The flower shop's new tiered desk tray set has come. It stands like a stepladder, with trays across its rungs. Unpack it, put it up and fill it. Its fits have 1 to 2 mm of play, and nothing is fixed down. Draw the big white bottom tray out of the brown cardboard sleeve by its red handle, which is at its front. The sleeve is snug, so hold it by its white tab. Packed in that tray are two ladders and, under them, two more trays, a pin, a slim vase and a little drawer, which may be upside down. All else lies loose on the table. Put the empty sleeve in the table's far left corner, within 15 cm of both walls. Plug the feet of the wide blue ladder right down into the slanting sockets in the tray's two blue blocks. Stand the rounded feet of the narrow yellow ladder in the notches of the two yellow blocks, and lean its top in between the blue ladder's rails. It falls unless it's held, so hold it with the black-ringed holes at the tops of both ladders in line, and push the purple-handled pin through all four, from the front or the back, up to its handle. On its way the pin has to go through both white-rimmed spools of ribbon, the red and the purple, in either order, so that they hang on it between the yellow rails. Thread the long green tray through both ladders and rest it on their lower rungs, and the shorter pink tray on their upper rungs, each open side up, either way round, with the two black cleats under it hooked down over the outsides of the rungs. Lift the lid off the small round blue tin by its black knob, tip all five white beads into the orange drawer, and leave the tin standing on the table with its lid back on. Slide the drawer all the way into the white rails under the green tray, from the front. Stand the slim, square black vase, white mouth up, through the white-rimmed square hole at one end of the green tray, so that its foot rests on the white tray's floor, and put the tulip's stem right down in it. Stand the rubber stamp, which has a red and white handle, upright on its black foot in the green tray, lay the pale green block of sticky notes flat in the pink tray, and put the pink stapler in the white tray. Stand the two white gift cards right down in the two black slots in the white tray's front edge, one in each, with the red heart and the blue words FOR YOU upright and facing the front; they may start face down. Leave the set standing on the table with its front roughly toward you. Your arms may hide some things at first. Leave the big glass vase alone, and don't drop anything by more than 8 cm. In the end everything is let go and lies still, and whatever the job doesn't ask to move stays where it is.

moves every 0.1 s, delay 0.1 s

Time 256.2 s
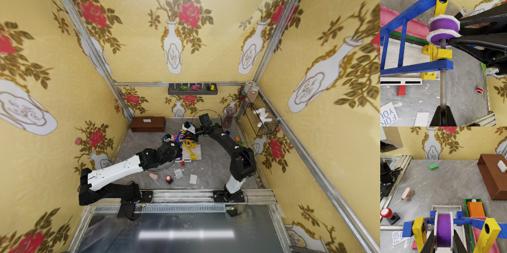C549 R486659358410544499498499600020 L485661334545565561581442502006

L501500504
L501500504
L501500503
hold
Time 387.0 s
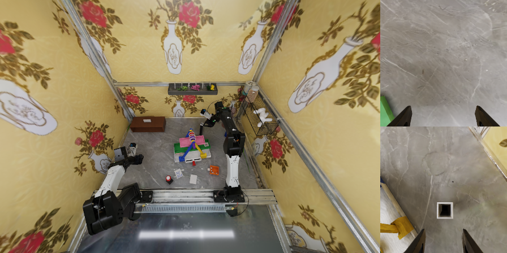C549 R530680407448581528548500588044 L395705341499579561600498503073

R501495501 L450501496504472503500
R501495501 L451502496504473503500
R501495501 L456502495503476503500
R500495501 L463500497503480503500
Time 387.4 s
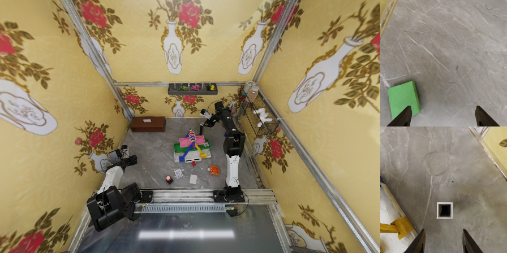C549 R530680407448581528548500588044 L382708339483579559596499529073

R501496501 L469498498503483503500
R501496500 L473498498503485503500
R501496500 L476498497503487503500
R501497500 L479498497502489502500
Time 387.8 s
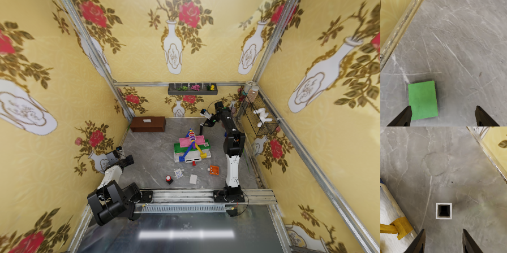C549 R530679407448581529548499588044 L374709338475579556591499542073

R501498500 L481498497502490502500
L486497498502492503500
L486496499502493503500
L486497498501493503500
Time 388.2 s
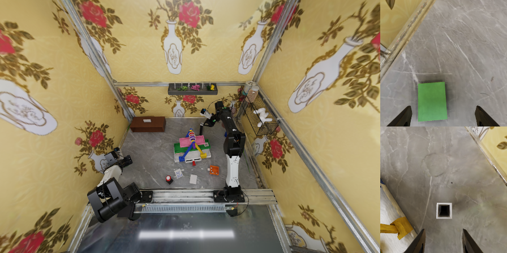C549 R530679407448580529548499588044 L372710337472578555588498547073

L485498497501492502500
L486497497501492502500
L488496498501494503500
L490495499501495503500
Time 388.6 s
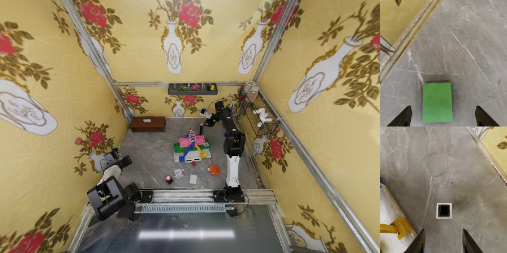C549 R530679407448580529548499588044 L370711336470579554586498550073

L491494500501496503500
L492494500501496503500
L492494500502496503500
L492494500502497503500
L494494500502497502500
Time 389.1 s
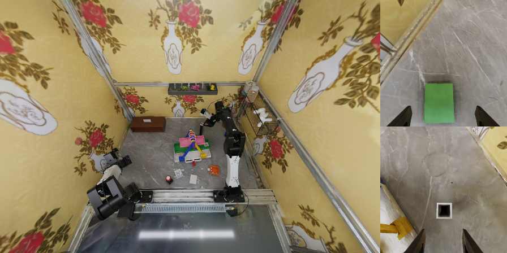C549 R530679407448580529548499588044 L369711336469579554586499552073

L496495500
L498496501
L499497501
L499498501
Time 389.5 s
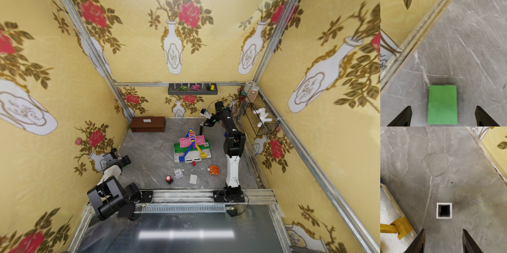C549 R530679407448580529548499588044 L368710336467578554585499553073

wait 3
R496505504 L498503503501501502500
R492510508501500500500 L495507506503501503500
R489516510 L496515505502501502500
R487520509 L499522501
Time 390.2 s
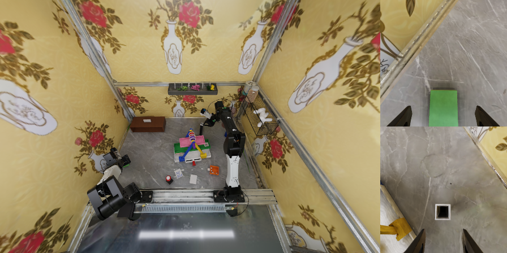C549 R529679408448580531548497588044 L367711338465576556584499554073

R488523508 L500521499
R491522508 L500515500
R494523507497502499500 L500513500499502500500
R495525506496501499500 L501512500
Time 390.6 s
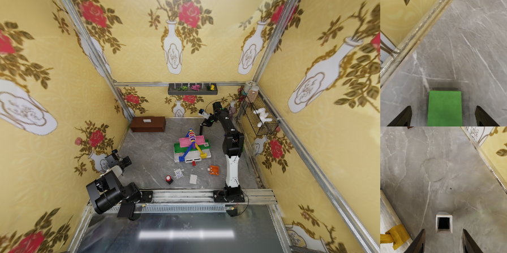C549 R526680410447579532548496588044 L366715338465576555584499554073

R494527505495501499500 L502514498
R494528505495501499500 L504515497498502499500
R493529505495501499500 L505515496497502499500
R494529504495501499500 L505513497497502499500
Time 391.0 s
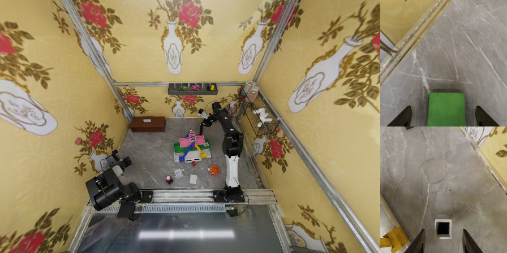C549 R525681410447579532548496588044 L366718337465576555584499555073

R496528504495500499500 L505511498498502499500
R497526503495500499500 L504509497498502499500
R498524503495500499500 L504508497498502499500
R498523503496500499500 L505508497498502499500
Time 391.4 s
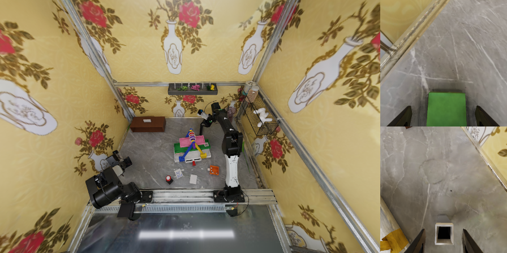C549 R524683410447579532548497588044 L366719337465576555584499555073

R498522503496500499500 L505508497498502499500
R498522503496500499500 L505508497497502499500
R499520502496500499500 L505507497497502499500
R499512501 L503504499
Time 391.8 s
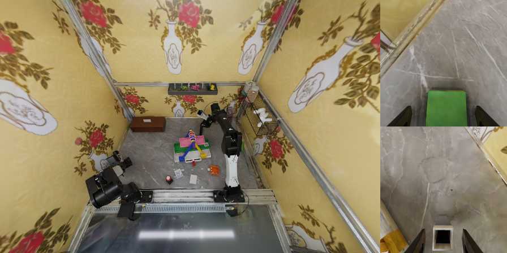C549 R524688411448580529548499588044 L366720337466577554584500554073

R499502501 L502503498
R500497500 L502502498
R500497500 L502501499
R500497501 L502501499
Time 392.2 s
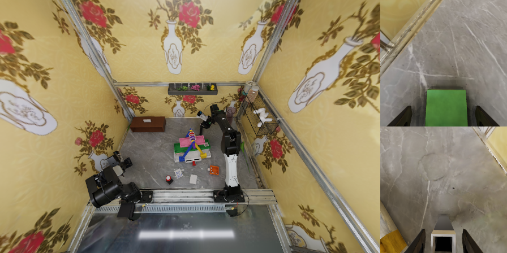C549 R524689411448580529548500588044 L367721337466577554585500553073

R501497500
R500497500
R500497500
R500497500
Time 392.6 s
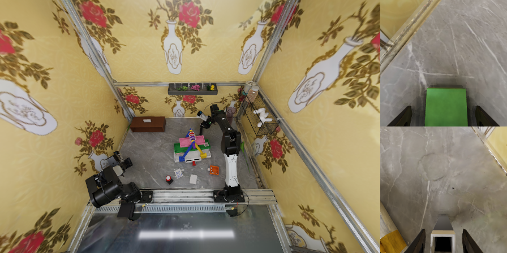C549 R524689411448580529548500588044 L367721336466578553585500553073

R500497500
R500497500
R500497500
R500497500
R500497500
R500497500
R500497500
R500497500
R500497500
R500497500500500500460 L500500501501500500460
R500497500500500500460 L499500501501500500460
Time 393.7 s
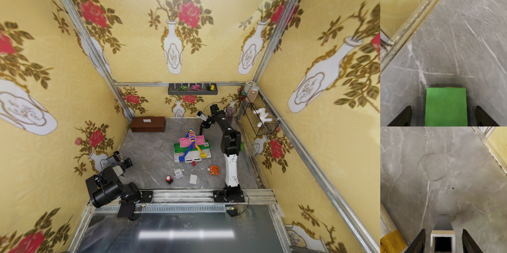C549 R524689411448580529548500588022 L367721336467578553585500553049

R500497500500500500478 L499500501501500500460
R500499499500500500479 L499499502501500500460
R500500499500500500479 L499499502501500500460
R500500499499500500479 L499499501501500500460
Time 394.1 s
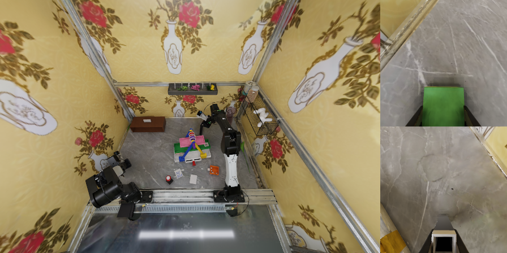C549 R524688411448580529548499588022 L367721336467578553585500553044

R500492498502500500490 L501494499500500500490
R500484497504500501490 L504489496498500499490
R500476496505499501490 L504477497499501499490
R500471495506498501490 L502468500500501500490
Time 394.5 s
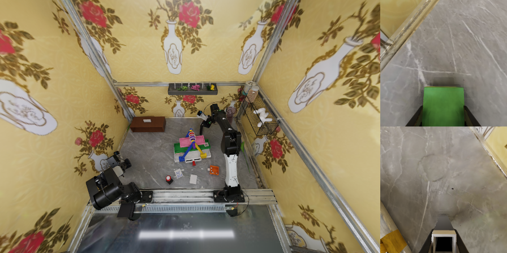C549 R524686411448580530548498588022 L368718335467578554585499553044

R503472487504494500490 L506469503499504500490
R507473479502490499490 L514477503498507499490
R509469471502487499490 L524487502496511498490
R509465465502484499490 L530490502496514498490
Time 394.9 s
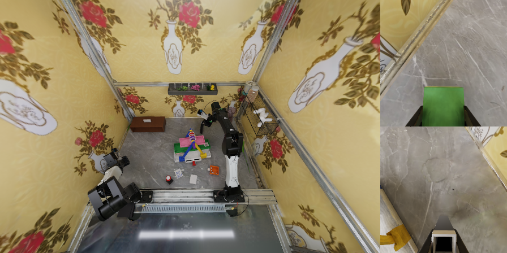C549 R525679406448580529542495590022 L370709337469576557587500549044

R511463464503483500490 L530489504497514498490
R511461465504483501490 L530485506498515499490
R510462464504482501490 L531483508499516500490
R509463464504482502490 L533482508499517500490
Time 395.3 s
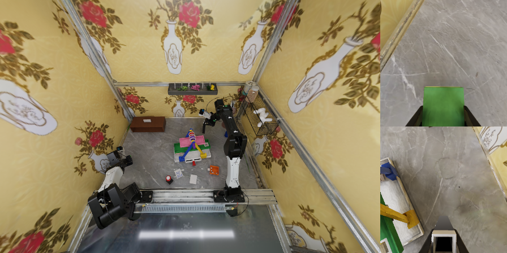C549 R529666397446580525527489596022 L381706340480577560595499533044

R509465460505482502490 L535481508499518500490
R509468456505483503490 L536480508499519500490
R507473458504485503490 L533482507499517500490
R506476459504486504490 L535481507499518501490
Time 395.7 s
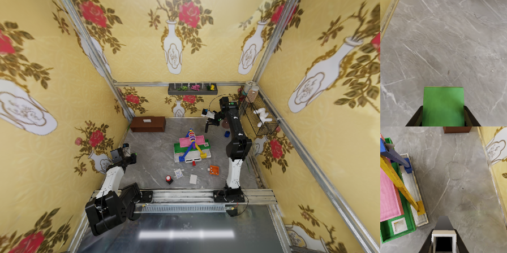C549 R532656388443579523515483597022 L391701342490577563599499516044

R506481461505486504490 L538480506499519501490
R505488467503488504490 L532481505500517501490
R504493468503488504490 L532480505500517500490
R502497469503488505490 L534480505500518500490
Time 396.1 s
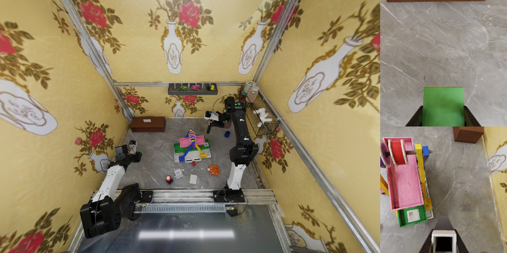C549 R534650378440577522505476597022 L401697345501577564600500498044

R500501473501490505490 L532481505500517500490
R500502473502490506490 L534481506500518500490
R500504471503490506490 L536481505499519500490
R500505474502491506490 L533483504499517500490
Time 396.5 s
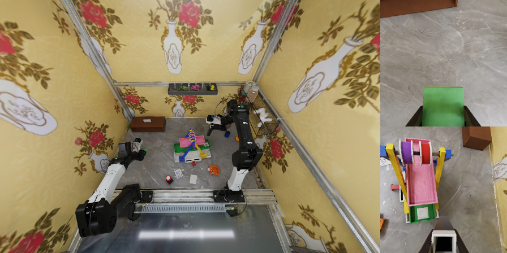C549 R535651369437576517497475597022 L413692347514577563598500479044

R500503475504491506490 L534481504499518500490
R499503475504491507490 L536481504499519501490
R499505478502492506490 L532482503499517500490
R499504482502493506490 L534481503500518500490
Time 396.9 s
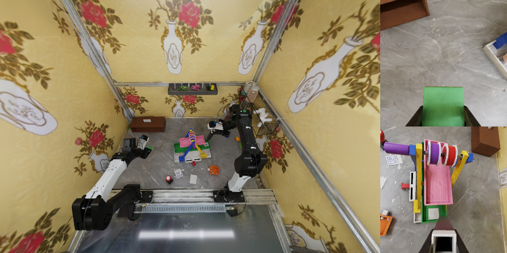C549 R536652361435574515490472595022 L424687349526577559592500460044

R498504485502494507490 L535481502499519500490
R498505487500495507490 L533483502499517500490
R499507493499496507490 L535481502500518500490
R500508499498497508490 L536481501500520500490
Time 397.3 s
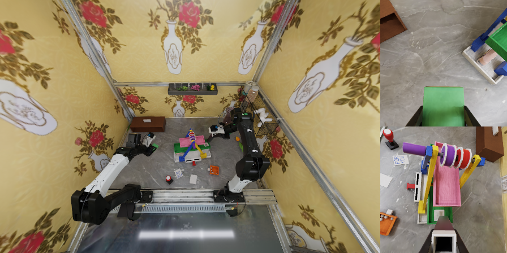C549 R536653357433573514486469594022 L434682351535577554584500446044

R500510501497498508490 L532483501499518500490
R500513503495498509490 L534482501499519500490
R500516505494498509490 L537482500499520501490
R499516506494498509490 L533484499499518500490
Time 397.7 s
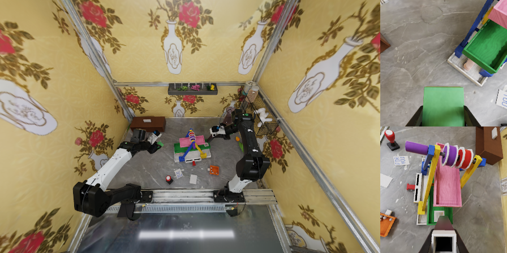C549 R537654358430570513486469594022 L445677352544577546572500431044

R500517505493499508490 L535484499499519500490
R500517505493499508490 L536484499499520500490
R500515504494500508490 L533486499499518500490
R500512503494500507490 L535486499499519500490
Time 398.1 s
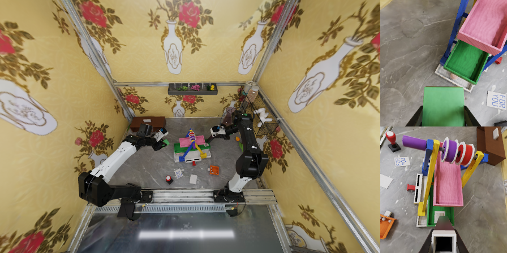C549 R537658359428569510486472595022 L456673354552577537558500418044

R499509502495500506490 L536486498498520501490
R498506501496500506490 L533487498499518501490
R498506501496500506490 L535490498499519500490
R498506501496500506490 L536492497498520501490
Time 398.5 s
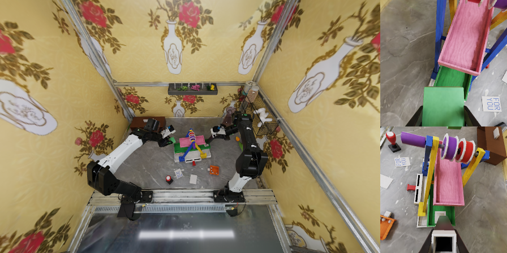C549 R537659359427568509487472595022 L466669356557577528543501410044

R498506501496500505490 L533493498498518500490
R499504500497500503490 L534494499499517500490
L530495497499515500490
R499499498 L527494499499513500490
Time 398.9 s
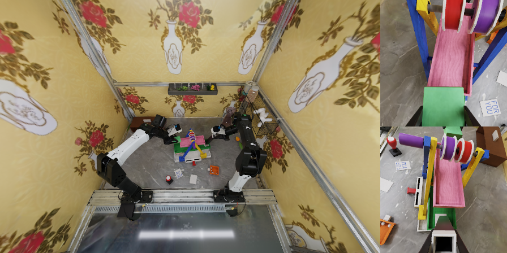C549 R537660360424565508488474596022 L477668358561577519528501404044

R500500498 L523498498499510500490
R500500498 L518503497498507500490
L516504496498505500490
L514503497498504500490
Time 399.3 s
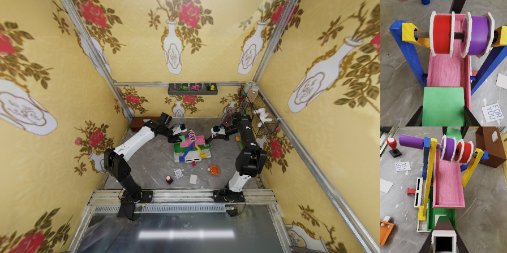C549 R537660360424564508488475596022 L483669359562577514521501402044

L513502498499503499490
L511501499
L511502499
L511504499499502500490
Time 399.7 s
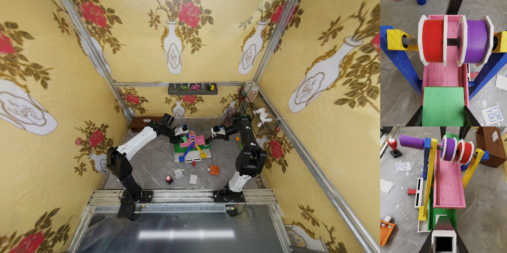C549 R537660360424564507488475596022 L486669359562577513519502402044

L511507499
L508507499497501500490
L506503500
L504501500
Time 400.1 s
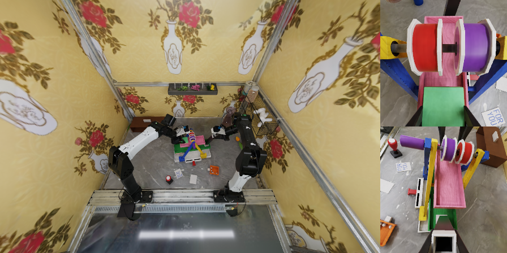C549 R537660359424564507488475596022 L488671358562577512517501401044

L503500499
L503501499
L503501499
L503500499
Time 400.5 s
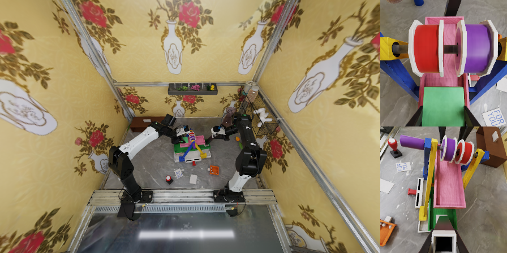C549 R537660359424564507488475596022 L488672359562577512518501402044

L503499499
L502497498
L501498498
L499499498
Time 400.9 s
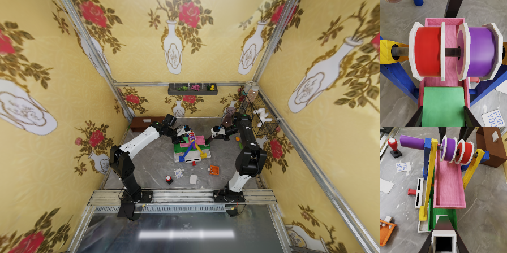C549 R537660359424564507488475596022 L489671359563577511517500402044

hold
hold
hold
hold
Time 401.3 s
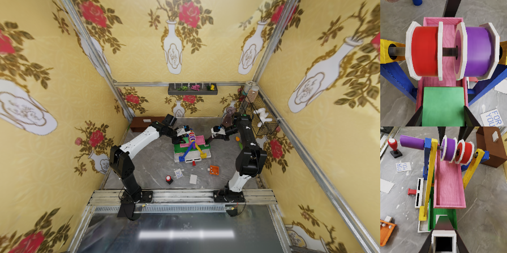C549 R537660359424564507488475596022 L488672358562577510517499402044

hold
R500502500 L499503503
R501505501 L498508505502500500490
R500507501 L497514504501500501490
R500508501 L497519503
R499508502 L497517502
R498508502502499499490 L498512502
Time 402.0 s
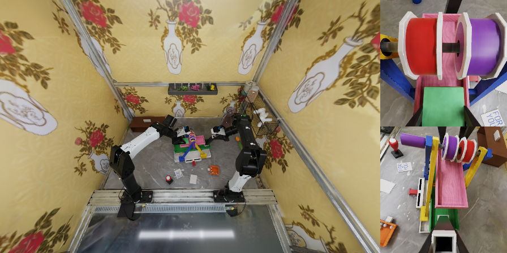C549 R537662359424564506488477596022 L488675358562578510517498402044

R498505502 L499507503
R499503502 L498507503
R500502501 L498507502
R500502501 L498508501
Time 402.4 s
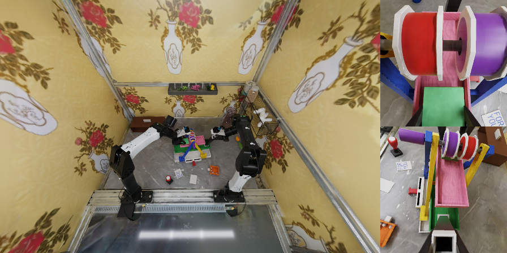C549 R537663359424565506488476596022 L489675358562577510517499402044

R501502500 L498506501
R504501499 L498503502
R505501499 L499501502
R505501498 L499500502
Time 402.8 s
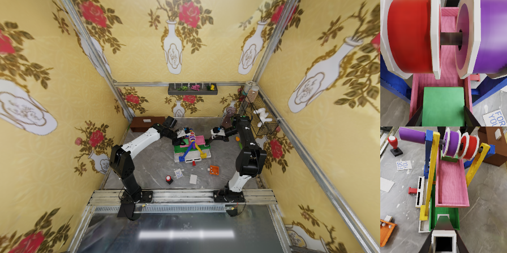C549 R537663359424565506487476596022 L488676358562578510516500401044

R504501497 L498501501
R502501497 L498501501
R500502498499500499490
R498504500498500498490
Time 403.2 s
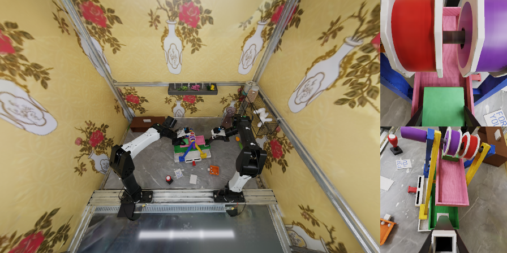C549 R538663359424565507487475596022 L488676359562578510517500401044

R497505501497500498490
R497506502496501497490
R497507503496501496490
R497507505496501496490
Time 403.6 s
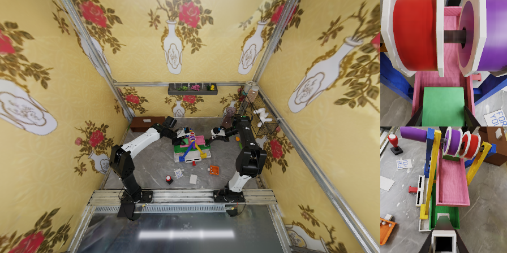C549 R537664359425566506487476596022 L488676359562578511517500401044

R496507506496500496490
R496507507496500497490
R497507506497500497490
R499507505497501498490
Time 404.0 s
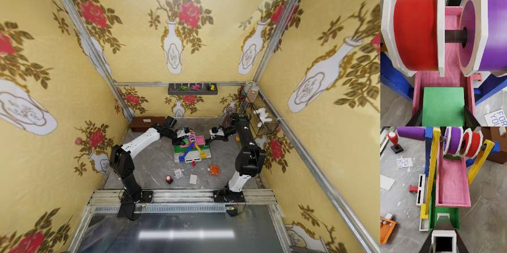C549 R536665360427568505486478597022 L488677359562578511517500401044

R499505505
R499505505
R500505504
R500505504
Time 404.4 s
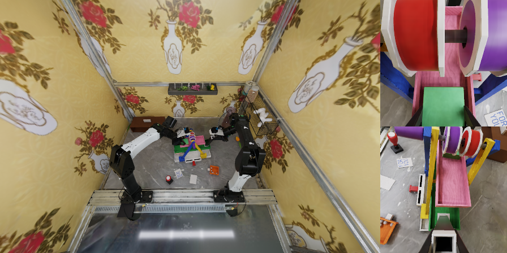C549 R536665360427568505486479597022 L488677359562578511517500401044

R500505504
R500504503
R501502502
hold
